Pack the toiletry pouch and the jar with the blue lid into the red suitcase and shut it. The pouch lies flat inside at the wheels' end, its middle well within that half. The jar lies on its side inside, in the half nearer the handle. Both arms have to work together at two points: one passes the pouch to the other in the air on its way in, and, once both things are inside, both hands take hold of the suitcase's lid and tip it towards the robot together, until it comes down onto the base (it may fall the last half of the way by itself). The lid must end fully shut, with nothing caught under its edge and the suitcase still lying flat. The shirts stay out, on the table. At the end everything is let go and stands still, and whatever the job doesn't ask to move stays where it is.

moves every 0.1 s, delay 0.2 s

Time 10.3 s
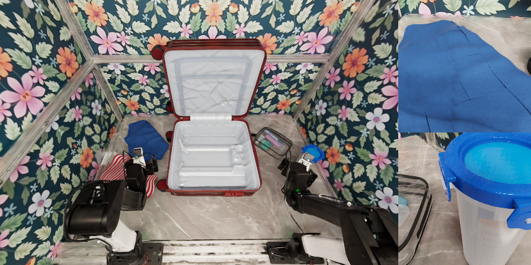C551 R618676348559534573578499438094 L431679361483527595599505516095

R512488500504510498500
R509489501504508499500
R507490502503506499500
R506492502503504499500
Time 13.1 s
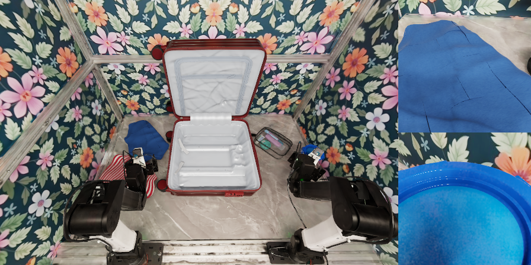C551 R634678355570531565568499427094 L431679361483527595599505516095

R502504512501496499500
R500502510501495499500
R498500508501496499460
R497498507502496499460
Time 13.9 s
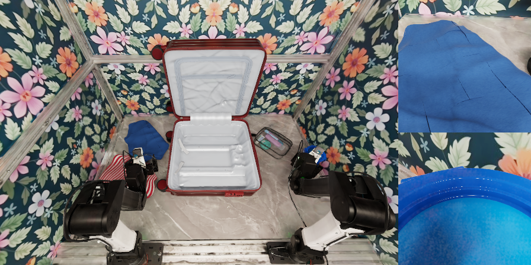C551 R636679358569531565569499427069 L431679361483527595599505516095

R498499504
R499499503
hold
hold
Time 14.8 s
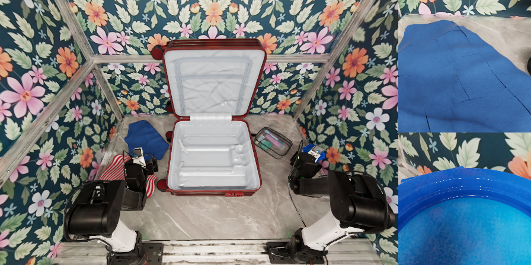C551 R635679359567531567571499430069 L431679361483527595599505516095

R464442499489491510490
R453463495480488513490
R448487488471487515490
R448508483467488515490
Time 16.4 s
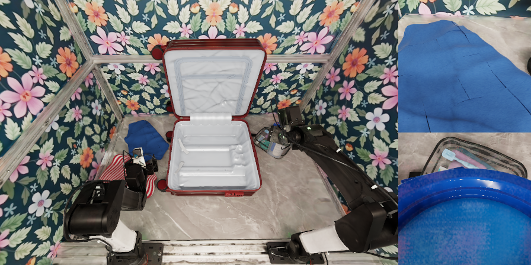C551 R588647365523579557593499463069 L431679361483527595599505516095

R462507477477492505490
R466507478478493504490
R465511479478493503490
R464515479478493502490
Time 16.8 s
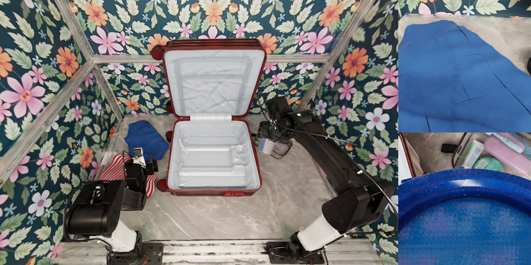C551 R575646367513587547596501472069 L431679361483527595599505516095

R465516480479493501490
R464520482481493500490
R466522483482493500490
R466523485483494499490
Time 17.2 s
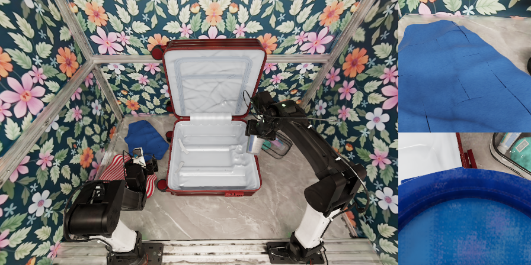C551 R562648368505593536598503480069 L431679361483527595599505516095

R477518484485496498490
R479522484485496498490
R480525484484496498490
R477528486483495498490
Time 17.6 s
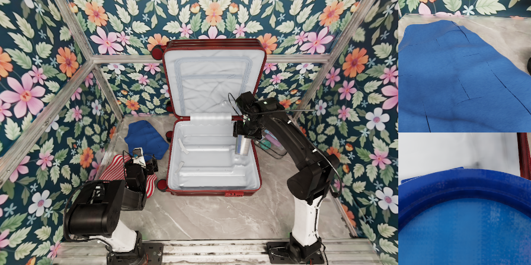C551 R550654370501596528599503486069 L431679361483527595599505516095

R479538484481495497490
R485544480478496497490
R492542477478497497490
R498542477478498497490
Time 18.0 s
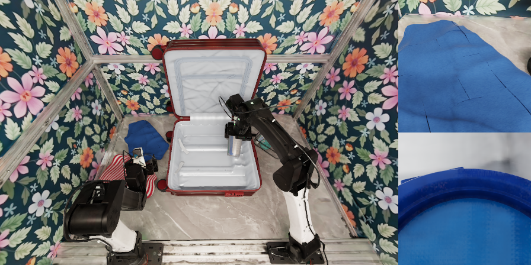C551 R542663373498598520599504490069 L431679361483527595599505516095

R502540476479498498490
R505537476480499498490
R506533476483498497490
R508529478485499497490
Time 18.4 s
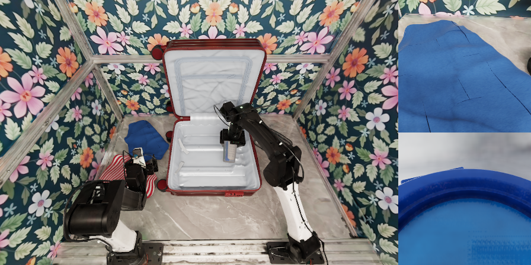C551 R538676372497600506600503491069 L431679361483527595599505516095

R509526479486499497490
R509523480487499497490
R509522480488499496490
R509520478489499496490
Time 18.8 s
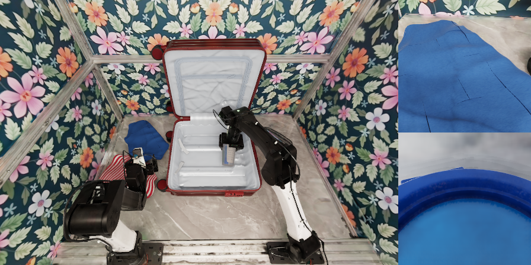C551 R538683372496600500600504491069 L431679361483527595599505516095

R509518478489499496490
R509516479490499496490
R509512481491499496490
R509512480491499496490
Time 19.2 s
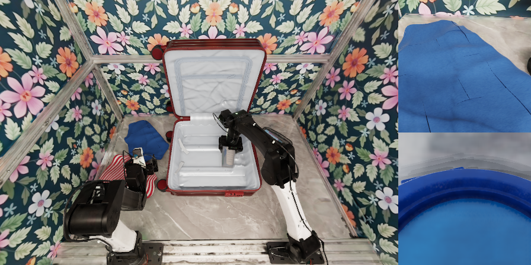C551 R538688372497600498600503491069 L431679361483527595599505516095

R510509479490499496490
R510507478490499496490
R510505478490499496490
R510505478490499496490
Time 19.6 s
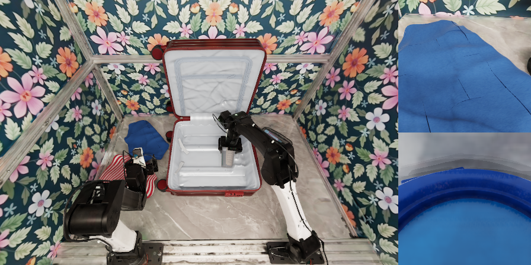C551 R538690372496600498600504491069 L431679361483527595599505516095

R510505478490499496490
R510505478490499496490
R510505479491499496490
R508504481492499496490
R507500485494499496490
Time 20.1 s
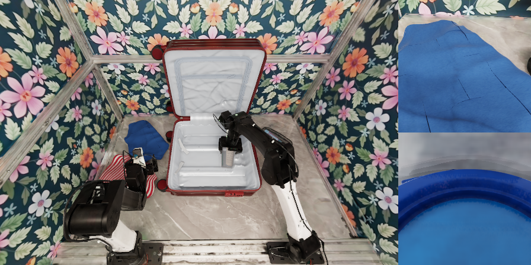C551 R538691371495600496600504491069 L431679361483527595599505516095

R504496492497499497490
R502495497
R501495501
R500496504
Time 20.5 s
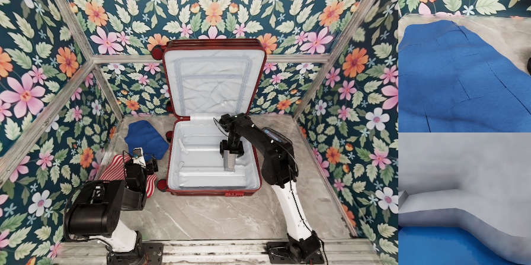C551 R540693366499599489600500492069 L431679361483527595599505516095

R498496504
R498497504
R499498503
R499498503
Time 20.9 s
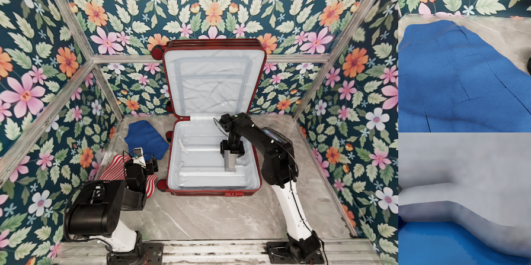C551 R541692366500599489600499492069 L431679361483527595599505516095

R499499502
hold
hold
hold
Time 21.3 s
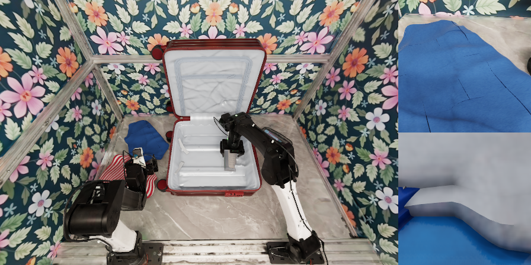C551 R540691367500599490600500492069 L431679361483527595599505516095

R500501500500500500526
R500501500501500500526
R500501500500500500520
hold
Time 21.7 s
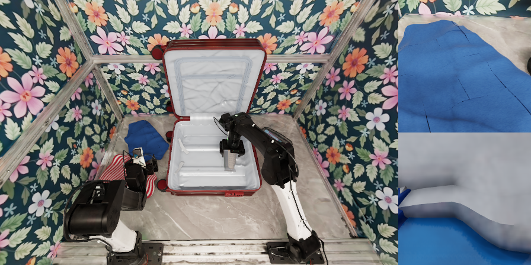C551 R540692367500599490600500492083 L431679361483527595599505516095

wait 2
R500478500504501500500
R501456501508502500500
R503436501512505500500
R504422502516509500500
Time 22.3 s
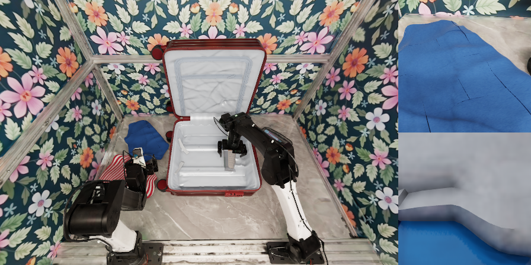C551 R541691367500600491600499492093 L431679361483527595599505516095

R508423500517513500500
R512432498516517500500
R519449497514520502460
R523461499514521504460
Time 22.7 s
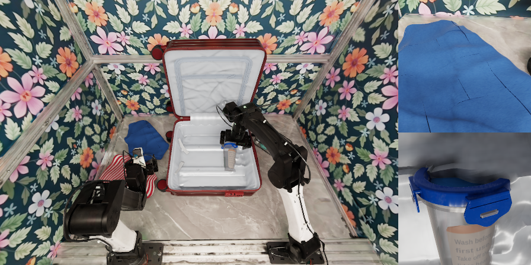C551 R542670368499600507599502484093 L431679361483527595599505516095

R529475499514522507460
R533481506517522510460
R535485511519523512460
R532485516521522514474
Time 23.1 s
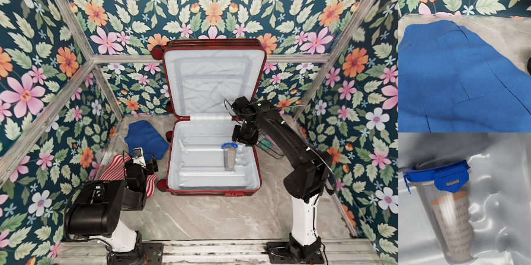C551 R549659363498599517594507468035 L431679361483527595599505516095

R528484518521521515492
R527484518521520516500
R527484518521520517500
R527484516521520517500
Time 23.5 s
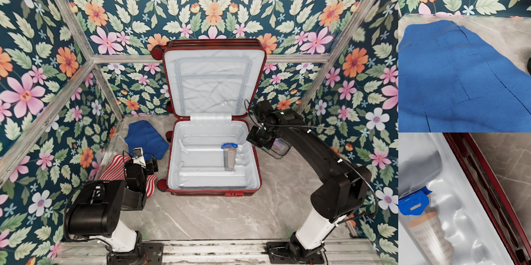C551 R563656362495595531584521449000 L431679361483527595599505516095

R526488515521519516500
R525491515522519516500
R524497514522519516500
R524501514522519516500
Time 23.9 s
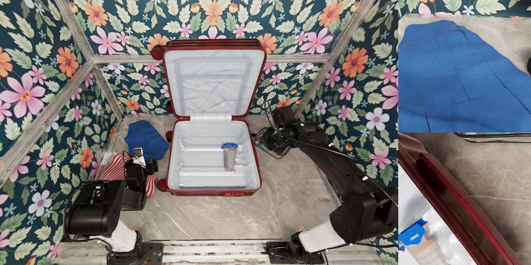C551 R574656361493589546568538437000 L431679361483527595599505516095

R525503515523519516500
R525503515524519516500
R526502516525519515500
R526500516526518515500
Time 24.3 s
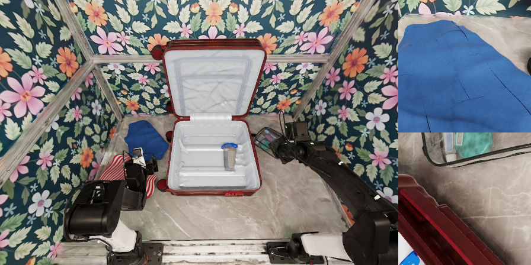C551 R584662358494581558548553430000 L431679361483527595599505516095

R525500517527518515500
R524500518527519514500
R518504520527518514500
R514504523526517512500
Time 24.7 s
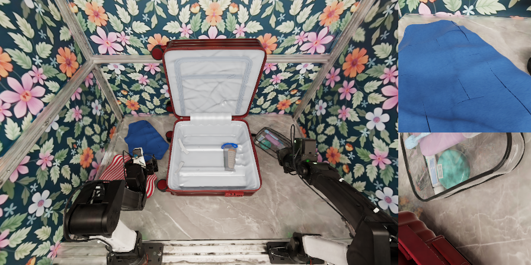C551 R594672356499572569526567431000 L431679361483527595599505516095

R512499524524514509500
R510496525521512507500
R508494524520511505500
R507494521517510504500
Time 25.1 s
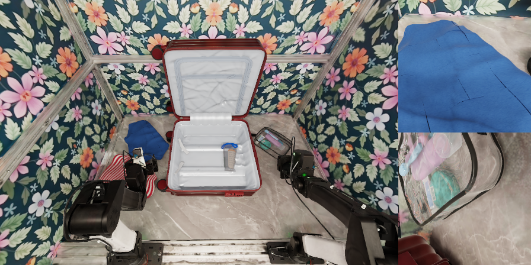C551 R597680356502563578508577437000 L431679361483527595599505516095

R505495518515508504500
R504493516514507503500
R502493515513505502500
R501494513512504502500
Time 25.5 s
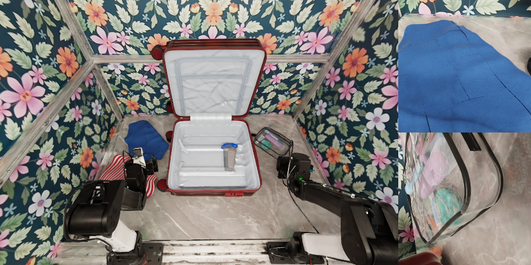C551 R599684359507557582499582443000 L431679361483527595599505516095

R501495513511504502500
R500495512510504502500
R500493511509503501500
R500491510509502500500
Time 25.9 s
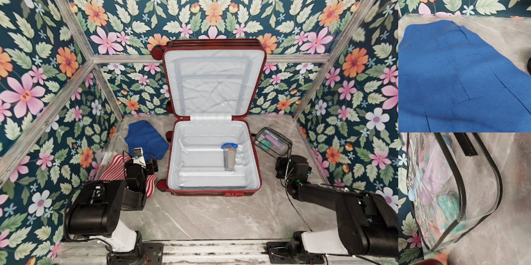C551 R599686360509553584495585447000 L431679361483527595599505516095

R501490509508502500500
R500491508507501500500
R500492507506501500500
R499493507505501500500
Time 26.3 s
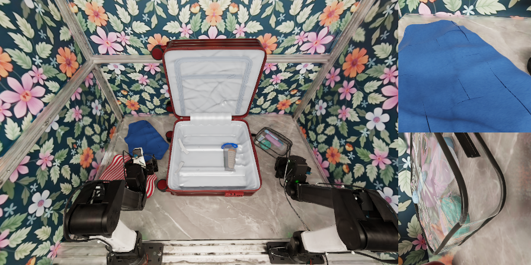C551 R599686361511551585494586449000 L431679361483527595599505516095

R499494506505500500500
R500494504504500500500
R501494503503500500500
R501496502
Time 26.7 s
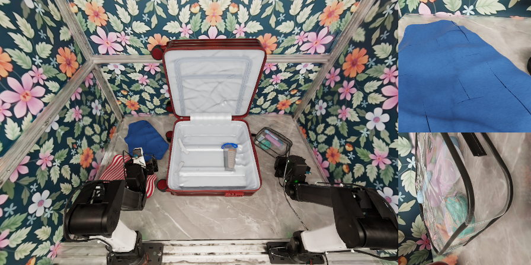C551 R599685362511549587493587452000 L431679361483527595599505516095

R501498501
hold
hold
hold
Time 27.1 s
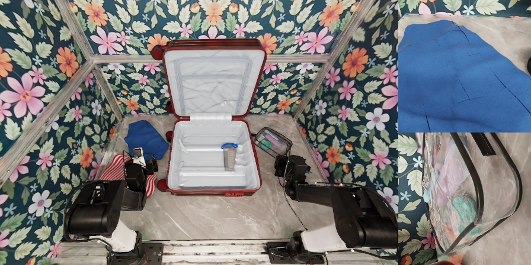C551 R599684363511547588493588454000 L431679361483527595599505516095

R499512505
R499525510
R500534515
R502532519
R507513530506500499500
R511499541508500499500
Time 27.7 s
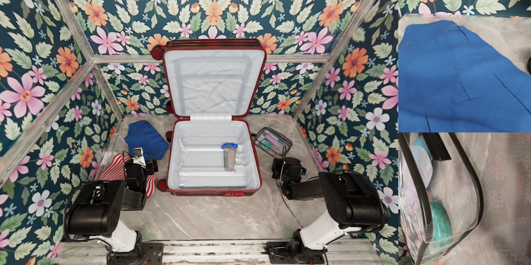C551 R599696363511552585493585448000 L431679361483527595599505516095

R517493543507500499500
R521494540504499499500
R522498537
R521499537
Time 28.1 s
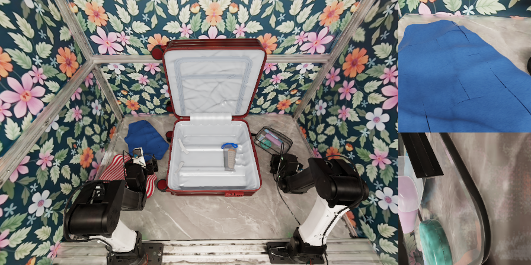C551 R602698374512547587492588453000 L431679361483527595599505516095

R519503537498497499500
R517506536497497500500
R515507536496497500500
R514508536496497500500
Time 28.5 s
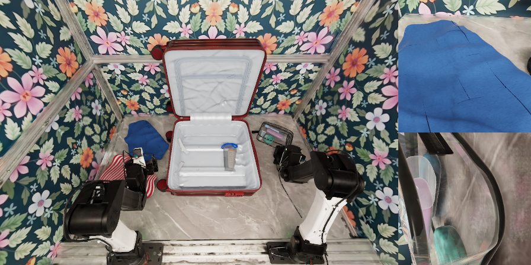C551 R610696387513544589492590457000 L431679361483527595599505516095

R512508537496497500500
R511508537496497500500
R508508537496498500500
R507508536496498500500
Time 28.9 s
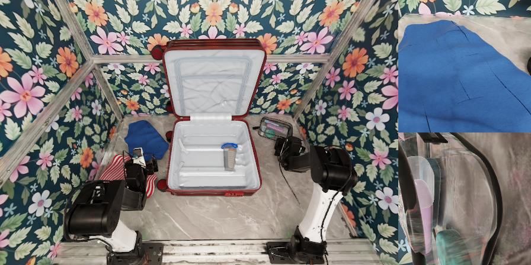C551 R614697400512544589493590457000 L431679361483527595599505516095

R504507534496498500500
R502507530496498500500
R500508522496498500500
R498506518496498500500
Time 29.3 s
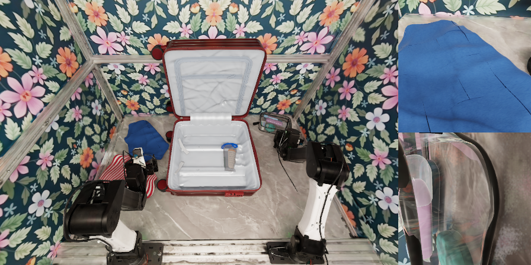C551 R617697413512544589492590457000 L431679361483527595599505516095

R498505515496498500500
R498503515497498500500
R498502511497499500500
R497503509497499499500
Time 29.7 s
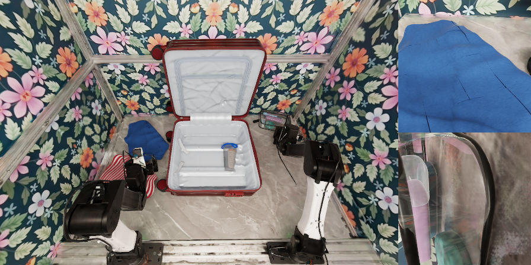C551 R618697418512545588492589456000 L431679361483527595599505516095

R496502509
R495501511
R494500513
R493498514
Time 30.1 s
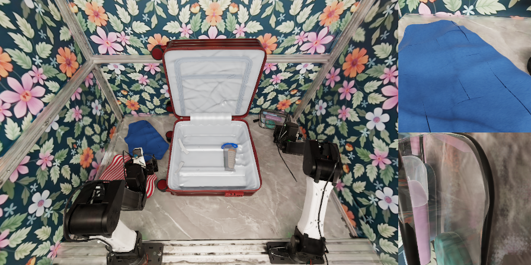C551 R618697420513547588492588454000 L431679361483527595599505516095

R492497513501497500500
R490496511501496500500
R490496510502496500500
R490496509502496500500
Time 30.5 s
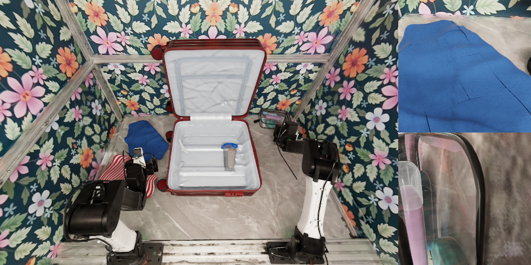C551 R619698422514548586492588452000 L431679361483527595599505516095

R490496509502496500500
R490496509502496500500
R490495509502496500500
R490495508502496500500
